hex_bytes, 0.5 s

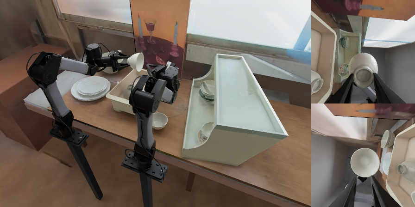R -40 562 883, -68 -12 72, 0 99 17, 34. L -159 560 960, 100 0 8, -1 -100 6, 45. Camera 850, -1 68 73, 100 1 0

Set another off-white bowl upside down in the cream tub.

727A2052D3AB85B64DA0E84879F91BBF77D6A7AFFF
